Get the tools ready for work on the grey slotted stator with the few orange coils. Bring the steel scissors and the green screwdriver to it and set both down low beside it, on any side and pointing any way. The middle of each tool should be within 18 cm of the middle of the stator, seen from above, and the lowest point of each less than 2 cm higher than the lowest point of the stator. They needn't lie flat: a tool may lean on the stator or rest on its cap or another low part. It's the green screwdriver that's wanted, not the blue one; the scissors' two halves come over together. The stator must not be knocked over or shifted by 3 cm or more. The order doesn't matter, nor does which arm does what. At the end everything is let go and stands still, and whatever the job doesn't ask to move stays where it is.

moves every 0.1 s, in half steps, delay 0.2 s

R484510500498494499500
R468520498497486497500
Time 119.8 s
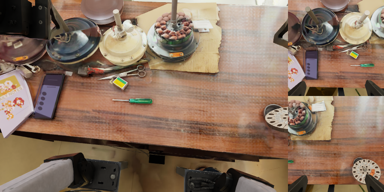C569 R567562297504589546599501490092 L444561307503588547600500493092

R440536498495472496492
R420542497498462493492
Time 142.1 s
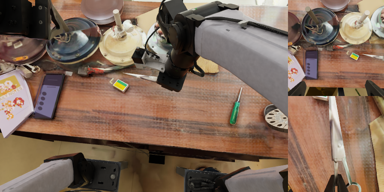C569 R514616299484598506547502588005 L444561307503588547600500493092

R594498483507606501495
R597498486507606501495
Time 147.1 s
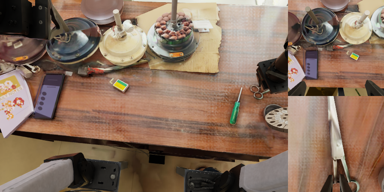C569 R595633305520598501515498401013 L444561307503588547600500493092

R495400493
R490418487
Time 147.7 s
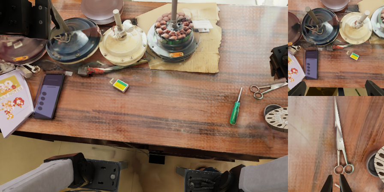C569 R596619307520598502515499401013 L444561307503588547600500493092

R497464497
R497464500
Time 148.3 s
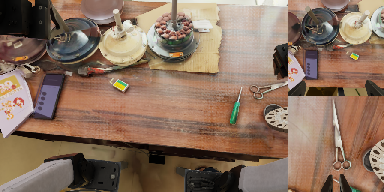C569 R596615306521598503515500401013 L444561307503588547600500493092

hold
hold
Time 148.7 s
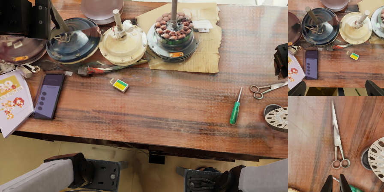C569 R596614305520598502515499401013 L444561307503588547600500493092

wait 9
R502502501500500500540
R502502501500500500540
R502502501500500500540
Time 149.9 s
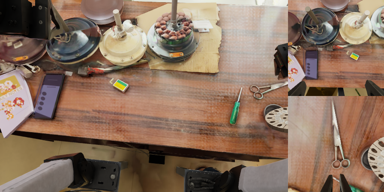C569 R596614305520598502515499401030 L444561307503588547600500493092

R502502501500500500540
R502502501500500500531
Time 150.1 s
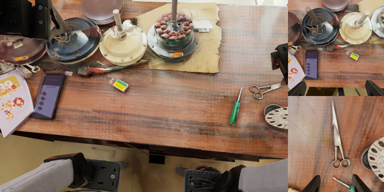C569 R596614305520598502515499401060 L444561307503588547600500493092

R502502501500500500512
hold
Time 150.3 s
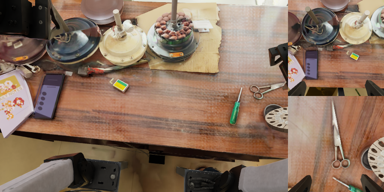C569 R596614305520598502515499401090 L444561307503588547600500493092

hold
hold
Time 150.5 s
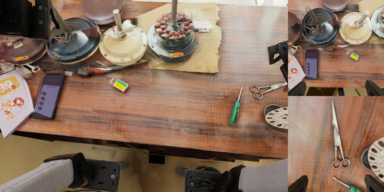C569 R596614305520598502515499401091 L444561307503588547600500493092

hold
hold
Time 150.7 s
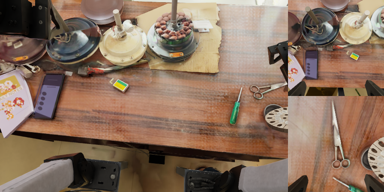C569 R596614305520598503515499401091 L444561307503588547600500493092

hold
hold
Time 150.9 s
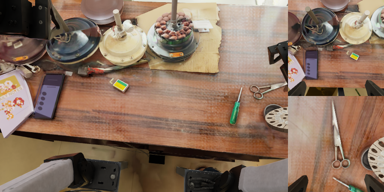C569 R596615305520598502515499401091 L444561307503588547600500493092

hold
hold
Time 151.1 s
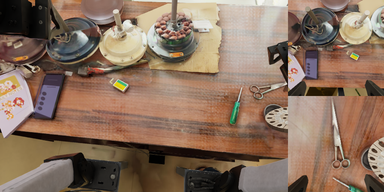C569 R596615305520598502515499401091 L444561307503588547600500493092

hold
hold
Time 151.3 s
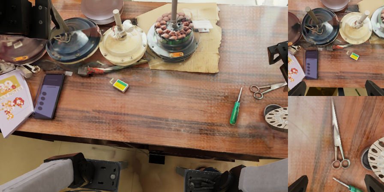C569 R596615305520598502515499401091 L444561307503588547600500493092

hold
hold
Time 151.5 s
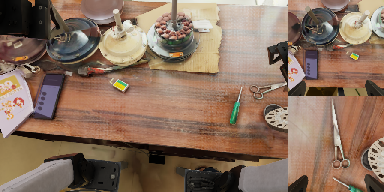C569 R596615305520598502515499401091 L444561307503588547600500493092

done
